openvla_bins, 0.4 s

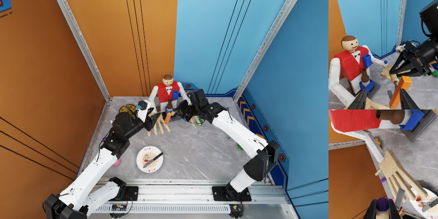R 64 10 768, -62 5 78, 49 80 34, 17. L -45 12 672, 68 -50 53, 73 52 -44, 46. Camera 885, -1 -64 -77

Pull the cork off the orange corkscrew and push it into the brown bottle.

120 124 130 123 127 141 1 128 129 129 128 128 128 124
